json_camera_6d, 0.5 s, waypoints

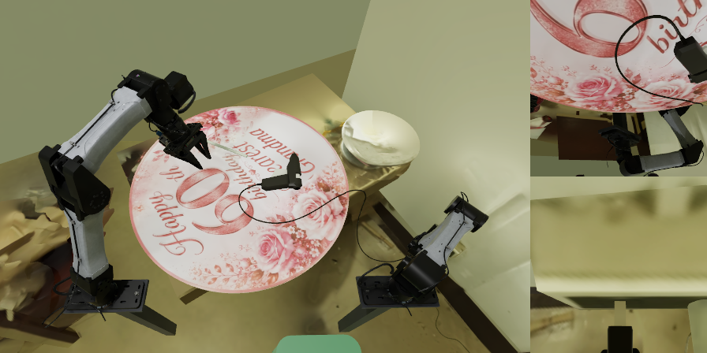R 697 286 1245, 64 10 76, 48 72 -50, 12. L -167 -43 805, 49 65 58, 52 -75 41, 36. Camera 1120, 0 -56 -83
{"right": {"position": [0.697, 0.286, 1.245], "rotation": [0.604, -0.681, -0.413, 0.476, 0.724, -0.499], "gripper": 0.012}, "left": {"position": [-0.167, -0.043, 0.805], "rotation": [-0.702, -0.107, 0.704, 0.521, -0.751, 0.406], "gripper": 0.036}}

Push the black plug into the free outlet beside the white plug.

{"right": {"position": [0.703, 0.282, 1.245], "rotation": [0.608, -0.676, -0.416, 0.472, 0.730, -0.495], "gripper": 0.000}, "left": {"position": [-0.167, -0.041, 0.803], "rotation": [-0.702, -0.107, 0.704, 0.529, -0.741, 0.414], "gripper": 0.036}}
